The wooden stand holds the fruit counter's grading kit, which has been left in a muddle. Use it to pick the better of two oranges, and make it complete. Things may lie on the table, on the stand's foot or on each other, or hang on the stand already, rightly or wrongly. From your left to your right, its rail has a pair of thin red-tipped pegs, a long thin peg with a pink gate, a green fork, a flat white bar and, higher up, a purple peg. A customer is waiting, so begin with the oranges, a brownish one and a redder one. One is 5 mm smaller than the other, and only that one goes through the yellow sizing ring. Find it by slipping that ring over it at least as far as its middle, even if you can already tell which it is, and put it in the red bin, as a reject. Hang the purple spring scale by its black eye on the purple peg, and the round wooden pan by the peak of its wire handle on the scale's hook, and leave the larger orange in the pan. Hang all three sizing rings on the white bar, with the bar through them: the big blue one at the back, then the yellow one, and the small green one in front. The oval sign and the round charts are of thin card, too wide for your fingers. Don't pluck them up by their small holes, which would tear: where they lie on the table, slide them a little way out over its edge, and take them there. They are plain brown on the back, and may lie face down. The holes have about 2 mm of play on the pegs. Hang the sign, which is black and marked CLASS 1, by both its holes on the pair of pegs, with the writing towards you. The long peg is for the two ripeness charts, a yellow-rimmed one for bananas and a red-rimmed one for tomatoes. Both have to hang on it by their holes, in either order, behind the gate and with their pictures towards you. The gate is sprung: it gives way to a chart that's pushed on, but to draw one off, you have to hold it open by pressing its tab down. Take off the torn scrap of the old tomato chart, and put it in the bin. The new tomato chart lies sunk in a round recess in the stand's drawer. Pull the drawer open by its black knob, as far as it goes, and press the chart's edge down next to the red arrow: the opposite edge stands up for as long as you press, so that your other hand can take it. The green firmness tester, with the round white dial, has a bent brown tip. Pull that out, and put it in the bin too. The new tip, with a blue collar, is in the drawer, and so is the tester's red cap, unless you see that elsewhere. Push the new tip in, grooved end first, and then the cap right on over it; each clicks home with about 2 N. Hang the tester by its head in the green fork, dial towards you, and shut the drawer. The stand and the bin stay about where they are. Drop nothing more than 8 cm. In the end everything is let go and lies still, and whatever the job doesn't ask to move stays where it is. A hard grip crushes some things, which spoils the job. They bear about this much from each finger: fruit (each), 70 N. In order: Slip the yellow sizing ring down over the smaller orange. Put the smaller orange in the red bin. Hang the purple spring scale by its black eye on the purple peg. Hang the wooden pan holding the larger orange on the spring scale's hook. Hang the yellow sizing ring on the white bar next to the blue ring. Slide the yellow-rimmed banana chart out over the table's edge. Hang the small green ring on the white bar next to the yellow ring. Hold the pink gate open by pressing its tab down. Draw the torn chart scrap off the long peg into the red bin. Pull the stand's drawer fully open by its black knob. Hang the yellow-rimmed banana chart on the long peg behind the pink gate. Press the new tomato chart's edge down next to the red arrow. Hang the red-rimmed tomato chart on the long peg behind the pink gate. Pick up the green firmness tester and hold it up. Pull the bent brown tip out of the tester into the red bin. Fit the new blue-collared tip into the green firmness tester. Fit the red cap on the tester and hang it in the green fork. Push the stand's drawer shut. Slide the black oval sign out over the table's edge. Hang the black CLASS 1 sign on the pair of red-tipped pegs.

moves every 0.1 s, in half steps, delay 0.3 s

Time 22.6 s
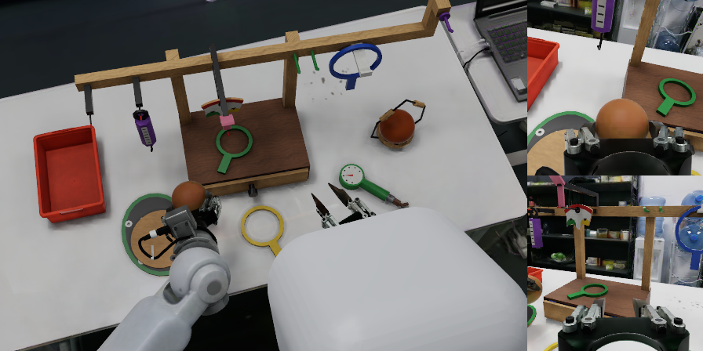C564 R527788385448520583585500553039e640741282 L462804388485564575593484532071e418765261

R450484507498500499500 L435486511505494504490
R442478509 L434488515503492503490
R439474512 L435492517501492502490e497498495
R437478512501498502500 L439492527501490498490e503502503
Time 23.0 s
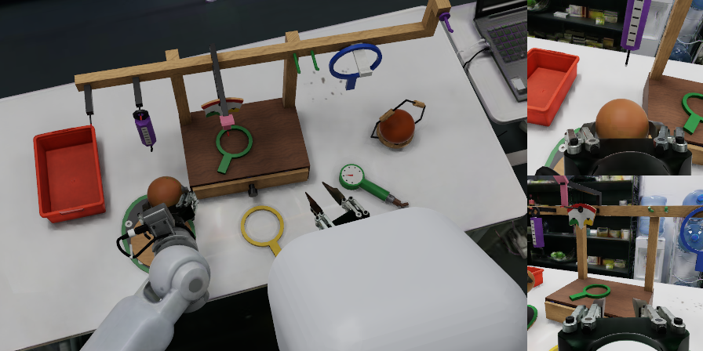C564 R523788386449521583585500553039e637744282 L449801390480561576592486536071e413762259

R437478510 L438496531499488496490
R439480510500498500505 L443498534499490496490
R437480510498498499505 L442494538499490496490
R439478512e445544512 L442496538500488494490
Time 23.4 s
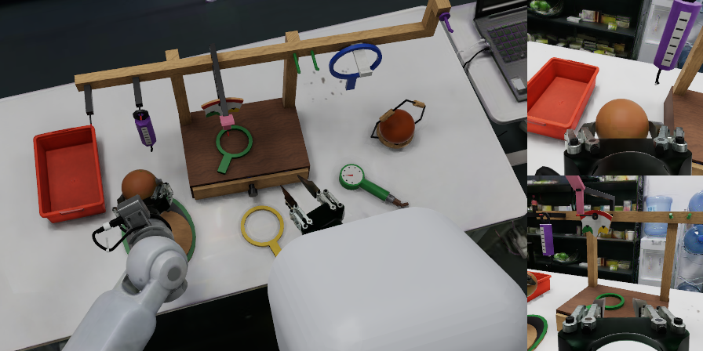C564 R510784388448521583585500553039e629754285 L437801393475561575590486541071e411761258

R439478512e443544511 L442496538500488494490
R439480512 L442496538500488494490
R439480512 L442496538499490496490
R437482510500498500500 L442496538497490495490
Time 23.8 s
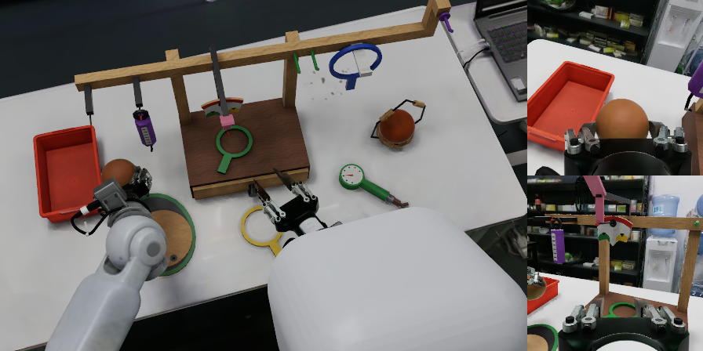C564 R498780390447522582584500554043e619762288 L426801400473564572586483548071e411760263

R439482510 L442498538498488493490
R439482512 L442496538500488494490
R437480512499498502500 L442496536500488494490e494482538
R437482510498498499505 L442496536498490493490e491478539
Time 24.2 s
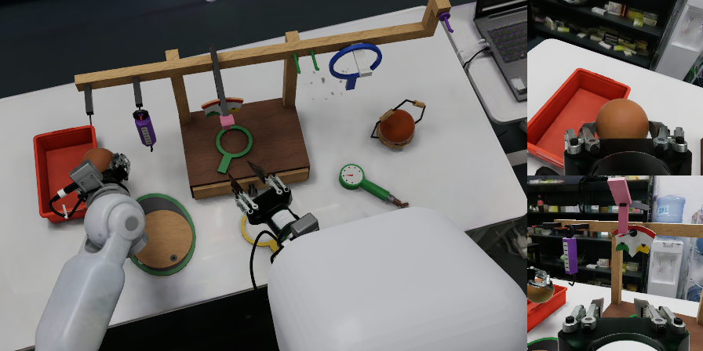C564 R486777392447523582584500555043e607769292 L415801407470566569582481554071e411759268

R441482511500498500505 L442494538497490495490
R437480510500498500505 L442498536499488496490
R439484512 L448500538500490494490
R437480512 L457512528499492496490
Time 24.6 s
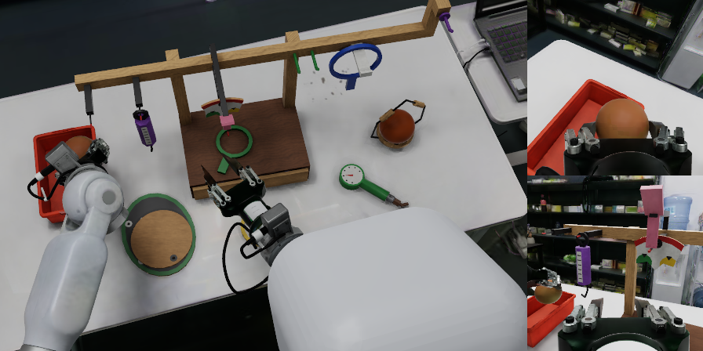C564 R473773394446523581583501555046e595773297 L404802413468569565576478561071e411756276

R439482510e452496547 L465518522499492498490
R444484509e460490553 L484534512e498492514
R445482510500498500500 L494542507e498494506
R461488506 L498546499
